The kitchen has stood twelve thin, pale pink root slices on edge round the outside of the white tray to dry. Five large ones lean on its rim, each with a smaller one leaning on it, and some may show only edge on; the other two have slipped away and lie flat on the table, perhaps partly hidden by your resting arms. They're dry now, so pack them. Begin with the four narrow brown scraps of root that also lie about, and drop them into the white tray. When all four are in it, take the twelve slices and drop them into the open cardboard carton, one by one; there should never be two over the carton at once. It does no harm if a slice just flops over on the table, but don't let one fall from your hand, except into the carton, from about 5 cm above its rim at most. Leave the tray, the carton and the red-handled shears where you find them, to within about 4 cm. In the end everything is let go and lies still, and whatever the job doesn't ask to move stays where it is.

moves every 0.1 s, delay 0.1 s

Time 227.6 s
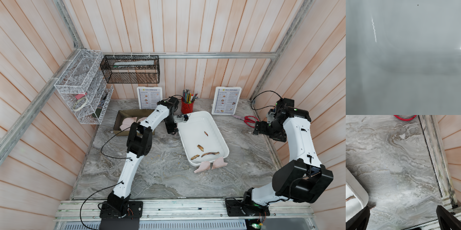C551 R618674355508597524594501465094 L499715395513598512522509403093

L501497500
hold
hold
L500502500
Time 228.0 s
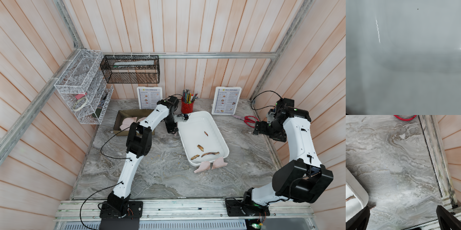C551 R618674355508597524594501465094 L499714395514598513522510403093

L500502500
L500502500
L500502500
L500502500500500500480
L500502500500500500480
L500502500500500500486
L500502500500500500486
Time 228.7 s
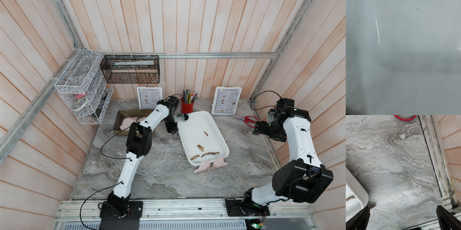C551 R618674355508597524594501465094 L499714395514598513522510403089

L500502500500500500486
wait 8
L491490496497499501490
L482479492495498502490
L480466493498499502490
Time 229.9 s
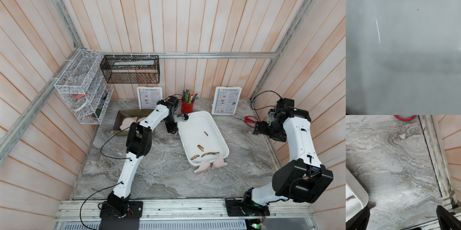C551 R618674355508597524594501465094 L499714395514598512522509403089

L478455497501499500490
L474442500505501497490
L473432502508502495490
L466425506511503494490
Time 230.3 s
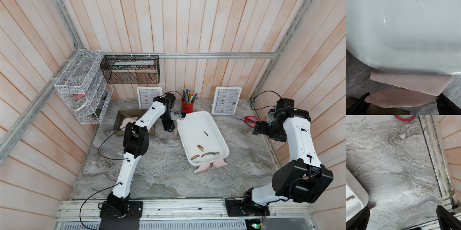C551 R618674355508597524594501465094 L493704394514598512523509403089

L460424508512503494490
L448441511510502496490
L439459512507500498490
L435494511499500501490
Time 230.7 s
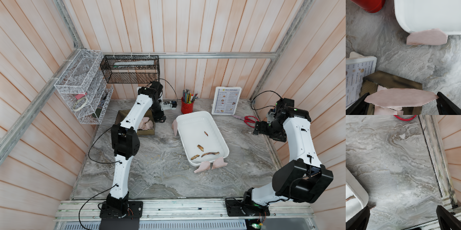C551 R618674355508597524594501465094 L480684398520595524524519405089

L437519511494500503490
L448540508489502503490
L457560507485504504490
L471561507486505504490
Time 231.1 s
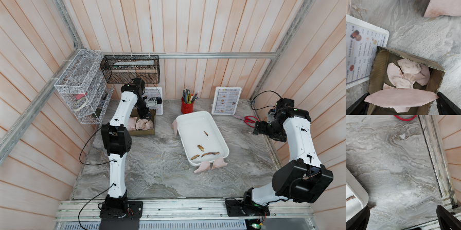C551 R618674355508597524594501465094 L460686403518596523527518405089

L481550509491505505490
L490526505496504504514
L494509504499503503506
L495503503500502503505
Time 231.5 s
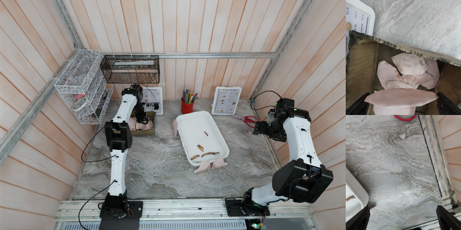C551 R618674355508597524594501465094 L454701405516598513523509403093

L495503502
L495505501
L495506501498500502500
L495506501
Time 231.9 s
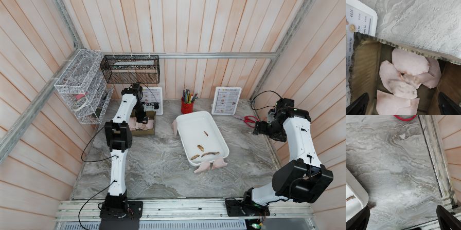C551 R618674355508597524594501465094 L454699406516598515522512403093

L496508498497500502500
L496507495497500501500
L497504496
L498502497
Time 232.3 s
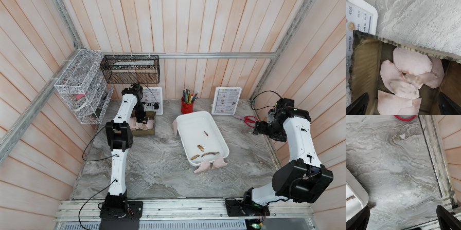C551 R618674355508597524594501465094 L453701406514598514521510403093

L499501498
hold
hold
L501498500
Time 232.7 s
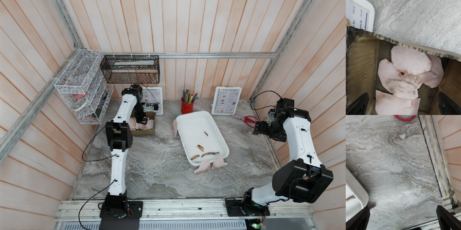C551 R618674355508597524594501465094 L453702405514598512522509403093

L501497501
L501496501
L501496501
L501497501
L501496501
L501497501
L501497501
L501497501
L501497501
L501497501
L501497501
L501497501
L501497501
L501497501
L501497501
L501497501
L507483504505496501500
L513469507509492503500
L530465508515477500486
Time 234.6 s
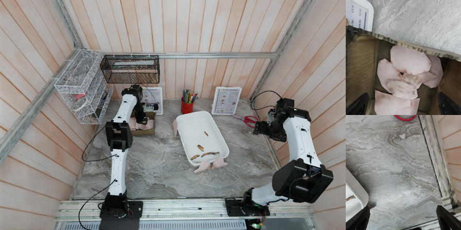C551 R618674355508597524594501465094 L453701405514598513523510403093

L546467507520463497486
L557478496519452494480
L558485493518445493488
L552491493517441492481
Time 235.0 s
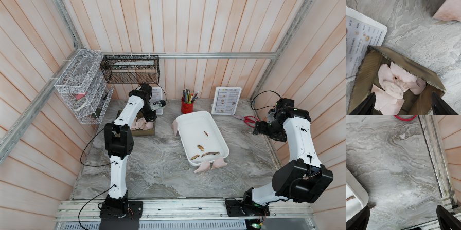C551 R618674355508597524594501465094 L468692401509595529549521415072

L546494491516438492487
L542495486515437493477
L541494482514437495483
L542495484516438493484
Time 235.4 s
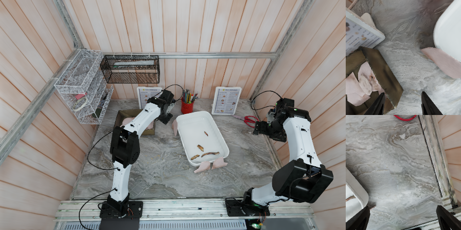C551 R618674355508597524594501465094 L487689394497591541584525452045

L544497489518439491492
L534515494514447490490
L524529496509455489494
L505529499505468494500
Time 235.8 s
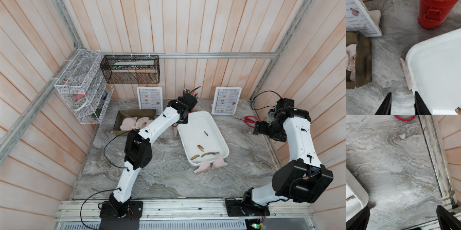C551 R618674355508597524594501465094 L507685389487586550599515500030

L495520504504478498500
L492511506504487502500
L493510506503492504500
L493510506502494505500
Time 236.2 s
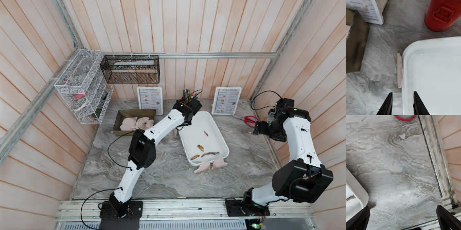C551 R618674355508597524594501465094 L509688387484586549598507520028

L493511506502495506500
L494511504501497505500
L495510502500498505500
L497506500
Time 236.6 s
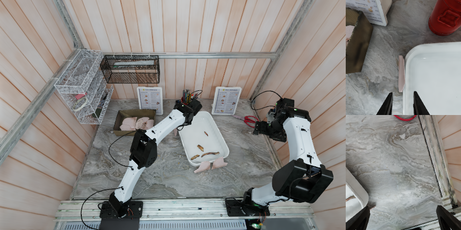C551 R618674355508597524594501465094 L507690389480584550597509524028

L498503500
hold
hold
L502499500
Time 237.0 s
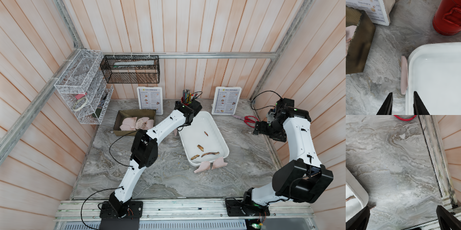C551 R618674355508597524594501465094 L507691389477584550596512525028

L502499500
L502499500
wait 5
L497510502494500498500
L494519504488500496500
L496525509490500495500
L497527512493500496500
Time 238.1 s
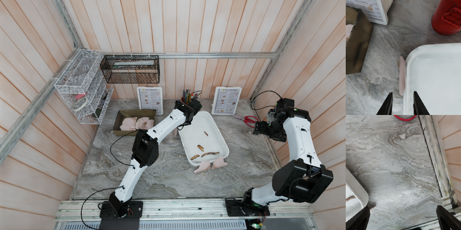C551 R618674355508597524594501465094 L507693391478586547596511525028

L498523504496501499494
L501518497497503502494
L502512496498503502500
L501507497498502501500
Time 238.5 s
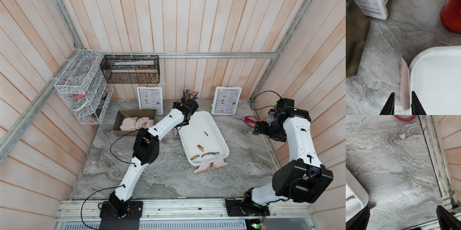C551 R618674355508597524594501465094 L504699392477588542596513526023

L501504499
L501504499
L501504499
L501504499
L501504499
L501504499
L501504499
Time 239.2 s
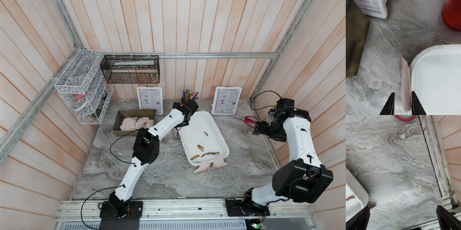C551 R618674355508597524594501465094 L504699392477588542596513525023

L501504499
L500503499
L500503499
hold
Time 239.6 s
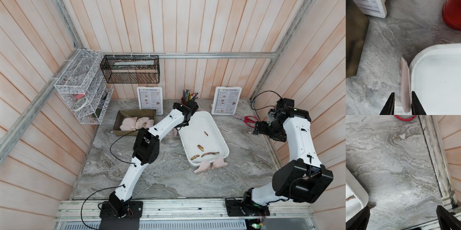C551 R618674355508597524594501465094 L504700392477588542596513524023

hold
hold
hold
L500499500500500500477
L500499500500500500477
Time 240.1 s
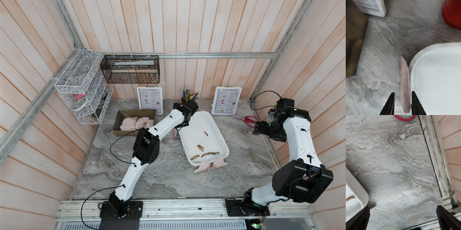C551 R618674355508597524594501465094 L505700392477588542596513524016

L500500500500500500492
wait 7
L495486495499500501497
L489472490497500502497
L485460493499500499497
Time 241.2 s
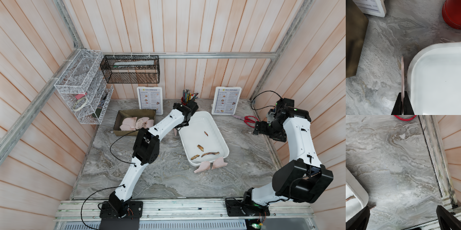C551 R618674355508597524594501465094 L504700392477588541596514524003

L483450498501501496497
L472447503504501493497
L460438510507501489497
L446429511509501486497
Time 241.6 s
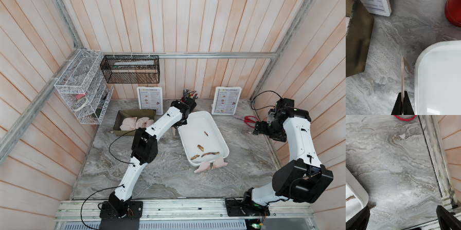C551 R618674355508597524594501465094 L500694390479590538596513523003

L442428511510502485497
L440436511510502486497
L442446510509503486497
L441458510509504486497
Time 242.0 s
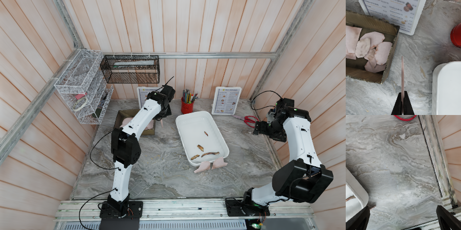C551 R618674355508597524594501465094 L479678394489590542596499527003

L439464510509504486497
L437471512511503486497
L438474515513503486497
L441487516514505487497
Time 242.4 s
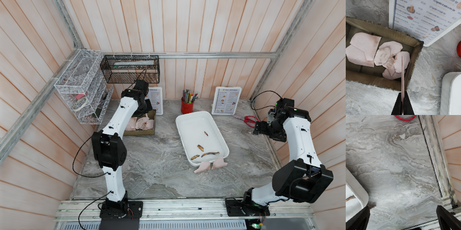C551 R618674355508597524594501465094 L456674397499590543594486531003

L444496518516506488497
L454515516514508491497
L463526515514509493497
L477523511511509496497
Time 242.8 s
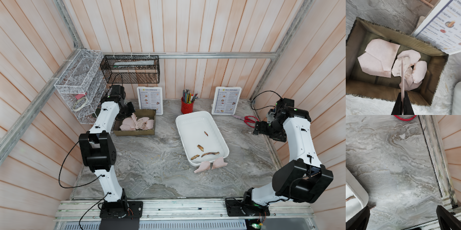C551 R618674355508597524594501465094 L435684398508589545591475532003

L484518508509508497497
L492501510509506499497
L497495510508505500497
L499491509507504500497
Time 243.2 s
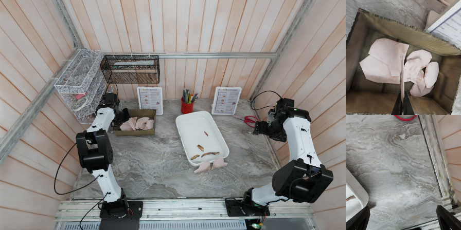C551 R618674355508597524594501465094 L429693397514587547592471528003

L500491508506503500497
L500492506505502500497
L499493505504501500497
L499493504504501500497
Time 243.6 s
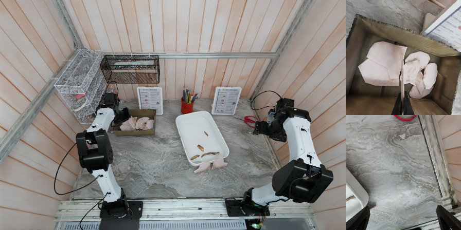C551 R618674355508597524594501465094 L430693399515586549592470525003

L499494503503501500497
L499495502
L499495501
L500496500
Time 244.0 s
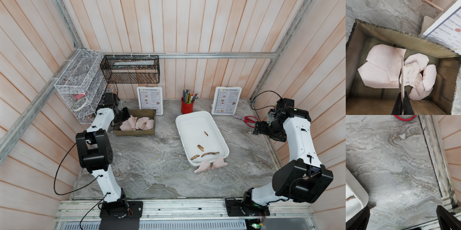C551 R618674355508597524594501465094 L429692400515585550592470523003

L500496500
L500496500
L500496500
L500496500
L500496500
L500496500
L500496500
L500497500
L500497500
L500497500
L500498500
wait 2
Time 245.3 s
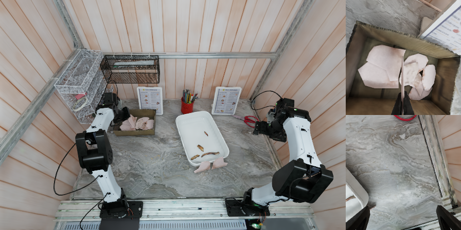C551 R618674355508597524594501465094 L429691400515585551592470523003

hold
L500500500500500500531
L500500500500500500531
L500500500500500500522
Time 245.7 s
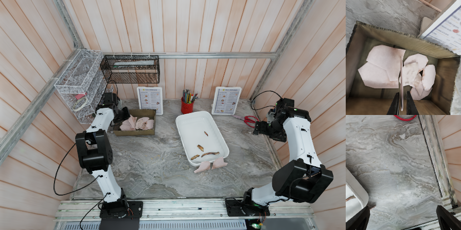C551 R618674355508597524594501465094 L429691400515585551592470523022

hold
hold
hold
L508489493498502500500
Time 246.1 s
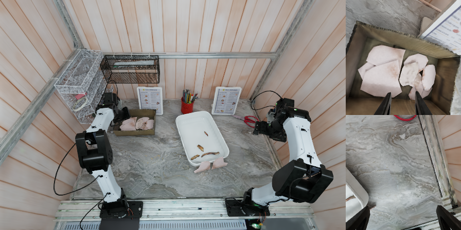C551 R618674355508597524594501465094 L429691400515585551592470523033

L517477486496504500500
L534481474495512504500
L548489465496518508500
L562503456494524510500
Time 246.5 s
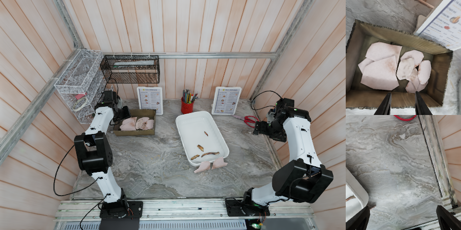C551 R618674355508597524594501465094 L433685396517585550594471519033

L564515451491526510500
L559520452491525511500
L557519452492525511500
L557517452493525511500
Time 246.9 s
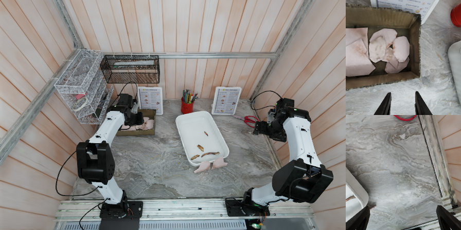C551 R618674355508597524594501465094 L455685383523588541597478493033

L558513454494526511500
L557513455494526510500
L556514455494526510500
L557515455495526509500
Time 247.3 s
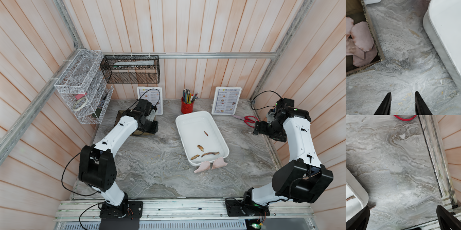C551 R618674355508597524594501465094 L477686370527591532592484465033

L558514457497526508500
L562512458499527504500
L565510460500527501500
L565512461499528501500
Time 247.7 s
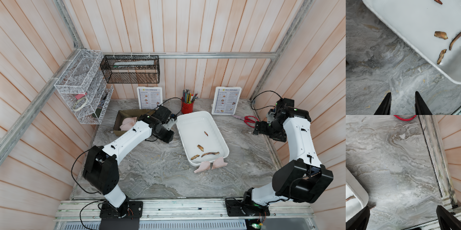C551 R618674355508597524594501465094 L498686356532592523578487439033

L567513461499528501500
L565516459497528503496
L561517455496528504500
L560517455496528504500
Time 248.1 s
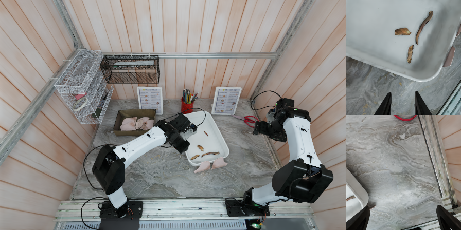C551 R618674355508597524594501465094 L519687343538592513557488419031

L558517456497528505500
L549517468498523503500
L539517480499517502500
L520517490499510503500
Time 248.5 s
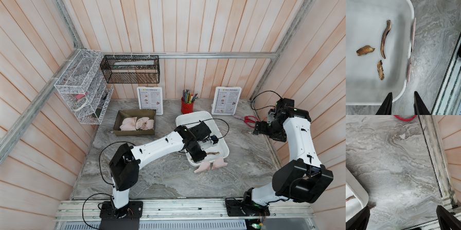C551 R618674355508597524594501465094 L538688331540591503533488406030

L509515496498505503500
L504514496498503503500
L502514497498502503500
L503514496497502503500
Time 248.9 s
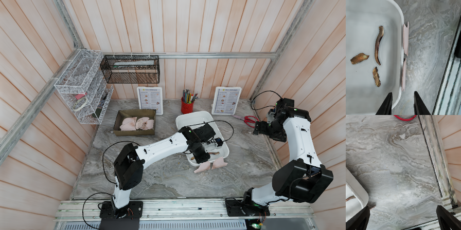C551 R618674355508597524594501465094 L541689330541591502528489405030

L502514497497502503500
L502513497498501503500
L500508498498501503500
L500503498
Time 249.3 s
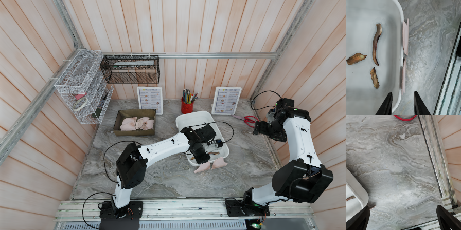C551 R618674355508597524594501465094 L541692330539592500528488405030

hold
hold
hold
hold
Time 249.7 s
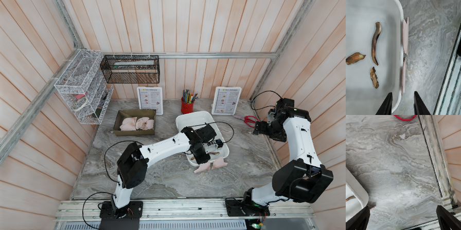C551 R618674355508597524594501465094 L541692330538593499527488405030

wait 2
L505506501501501498500
L509513502503501496500
L509518502502501496495
L506522500501501498495
